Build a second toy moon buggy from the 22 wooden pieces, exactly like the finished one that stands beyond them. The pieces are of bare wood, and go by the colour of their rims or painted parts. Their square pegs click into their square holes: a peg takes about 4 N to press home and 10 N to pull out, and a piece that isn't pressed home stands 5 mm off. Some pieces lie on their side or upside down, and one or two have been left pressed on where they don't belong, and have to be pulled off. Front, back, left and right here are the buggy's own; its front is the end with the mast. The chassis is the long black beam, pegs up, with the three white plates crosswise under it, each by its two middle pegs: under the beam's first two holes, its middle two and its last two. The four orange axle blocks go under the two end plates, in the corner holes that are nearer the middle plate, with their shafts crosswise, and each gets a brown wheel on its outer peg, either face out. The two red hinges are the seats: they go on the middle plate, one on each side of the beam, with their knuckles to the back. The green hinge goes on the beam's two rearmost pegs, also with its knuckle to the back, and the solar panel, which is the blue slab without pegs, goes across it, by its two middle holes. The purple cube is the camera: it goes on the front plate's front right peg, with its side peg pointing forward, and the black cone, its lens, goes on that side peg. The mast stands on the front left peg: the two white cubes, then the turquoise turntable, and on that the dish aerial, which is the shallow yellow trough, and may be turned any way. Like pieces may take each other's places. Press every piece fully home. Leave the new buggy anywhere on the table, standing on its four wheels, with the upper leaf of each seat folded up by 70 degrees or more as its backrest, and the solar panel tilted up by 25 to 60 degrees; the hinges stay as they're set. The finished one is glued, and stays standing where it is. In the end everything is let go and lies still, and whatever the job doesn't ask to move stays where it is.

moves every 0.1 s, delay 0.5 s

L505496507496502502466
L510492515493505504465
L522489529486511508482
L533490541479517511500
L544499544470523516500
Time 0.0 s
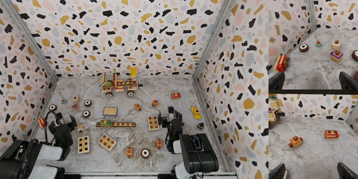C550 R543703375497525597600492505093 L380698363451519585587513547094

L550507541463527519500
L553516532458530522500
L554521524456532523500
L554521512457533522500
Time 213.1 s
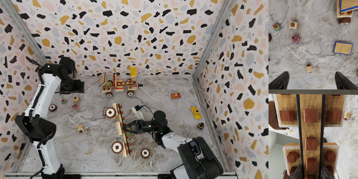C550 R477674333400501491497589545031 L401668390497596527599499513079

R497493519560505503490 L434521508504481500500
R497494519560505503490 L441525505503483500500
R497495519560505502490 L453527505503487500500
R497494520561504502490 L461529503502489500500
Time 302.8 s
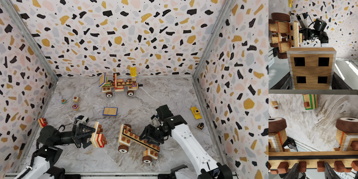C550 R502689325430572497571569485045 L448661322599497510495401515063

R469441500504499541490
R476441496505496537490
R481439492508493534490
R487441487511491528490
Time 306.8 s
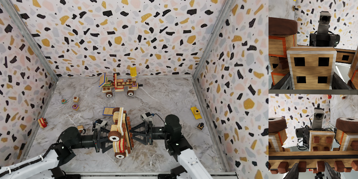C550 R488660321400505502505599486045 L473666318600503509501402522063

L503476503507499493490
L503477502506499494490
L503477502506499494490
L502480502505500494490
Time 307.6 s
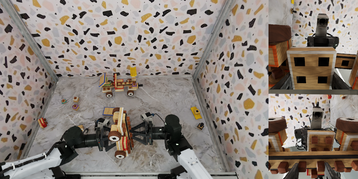C550 R488660321400505502505599486045 L475664320599501512498402519063

hold
hold
L501501502
L502501504499501500490
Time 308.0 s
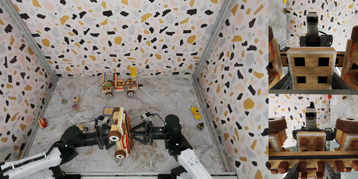C550 R488660321400505502505599485045 L475660320599496512494401515063

L502501505
L500501506
L499499503
L499498501
L499498500
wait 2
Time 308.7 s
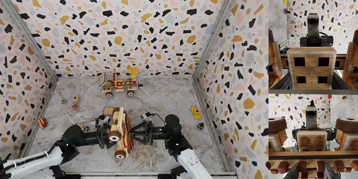C550 R488660321400505502505599485045 L476661321599497512495401516063

hold
hold
hold
hold
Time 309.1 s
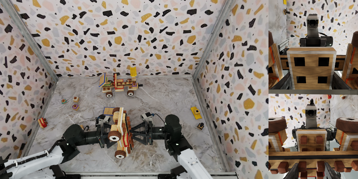C550 R488660321400505502505599485045 L476660322599496512495401515063

L509500500
L518499499501500500490
L516499499
L509499500
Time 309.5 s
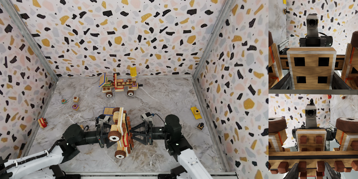C550 R488660321400505502505599485045 L476660322599496511494401516063

L504499500
L502499499
R499500499 L504498498
R499500498 L505498497502500500490
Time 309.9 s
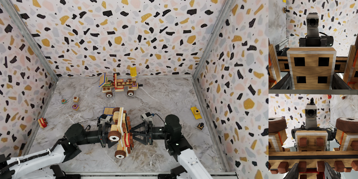C550 R488660321400505502505599485045 L479660322599496510495401516063

R498499497500499500490 L507496495502502499490
R497500496500498500490 L509495493502503499490
R497500496 L510495492502504499490
R497500495 L510494491502504499490
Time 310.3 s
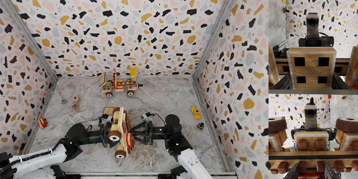C550 R488660321400505502505599485045 L480660322599496510495401516063

R497500495 L508494492502504499490
R497500496 L506494492502504499490
R498501497 L504496495501502499490
R499501499 L501498498501500500490
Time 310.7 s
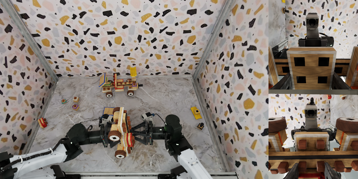C550 R488660321400505502505599485045 L480660322599496511494401516063

R499500500500499500490 L498500500501499500490
R500500500 L495501501500498500490
L495501501
L496501499
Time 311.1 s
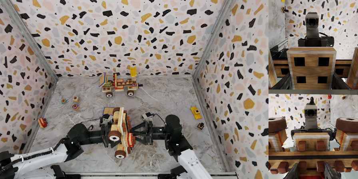C550 R488660321400505502505599485045 L481660322599496510494401516063

L496501498
L496501499
L496501499
L496501498
L497502498
L497502498
L498502499
L498502499
L498502499
L498502499500500501514
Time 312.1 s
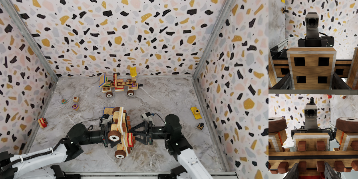C550 R487660321400505501505599485045 L481660322599496511494401516063

L498502499500500501514
L498502499500500501513
L499507500
L500508501
L500508501
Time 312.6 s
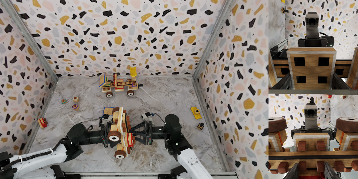C550 R487660321400505501505599485045 L481660322599496511494401516063

L500507501
L500507501
L501506501
L495506501
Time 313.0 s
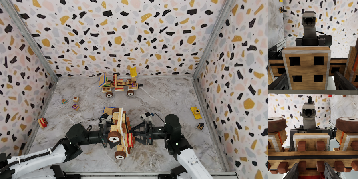C550 R487660321400505500505599485045 L480658321599495510493401514076

L490505501
L479504501
L472501498
L464500496
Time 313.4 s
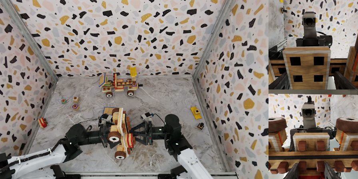C550 R487660321400505500505599485045 L480658321599495511493401514076

L461503494499504500500
L463505492498505501500
L466507490497507502500
L472507489496507502500
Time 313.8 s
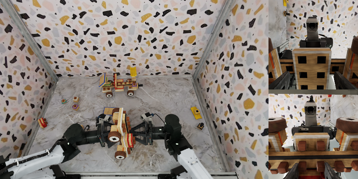C550 R488660321400505500505599485045 L474660324599496514494401514076

L476508489496507502500
L481508488495507502500
L484507490495507502500
L488506491495506502500
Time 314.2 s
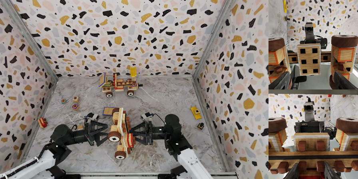C550 R488660321400505500505599485045 L460659325598494517492401511076

L490506491495506502500
L493506492495505502500
L495506493495504501500
L498506494495503501500
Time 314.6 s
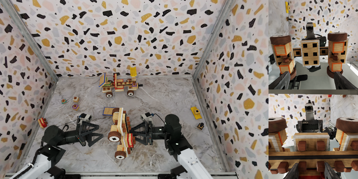C550 R488660321400505500505599485045 L452660324599495516493401511076

L500506496494503501500
L500504497495502501500
L500504498495502501500
L500503499496502500500
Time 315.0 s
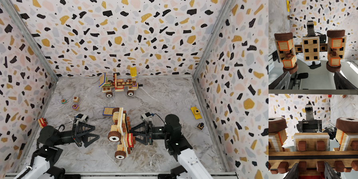C550 R488660321400505501505599485045 L448660323599495513494401510076

L501502499496501500500
hold
hold
hold
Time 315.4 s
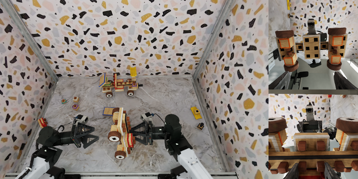C550 R488660321400505501505599485045 L448661322599496512495401511076

R499506504501501496490
R499511508501502493490
R500520509501502484490
R502524509501500478490
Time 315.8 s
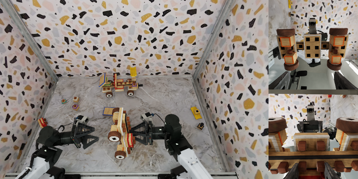C550 R488660321400505501505599485045 L448661322599496511495401514076

R506528503503497472490
R510537495502494468490
R512546490500493465490
R514550489498492463490
